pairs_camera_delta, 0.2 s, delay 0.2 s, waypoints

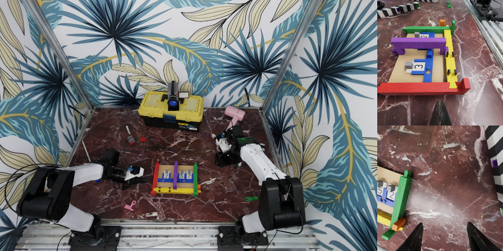R 156 176 874, -27 44 86, 93 -12 35, 54. L -207 261 853, 86 33 39, -1 78 -62, 0. Camera 898, 2 -62 -79

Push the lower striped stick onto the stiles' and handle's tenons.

R: position x=+50 y=-24 z=+26 rotation rx=+12.8 ry=-5.4 rz=-6.1 grip=+1 | L: position x=+0 y=+0 z=+0 rotation rx=+0.1 ry=+0.3 rz=-0.3
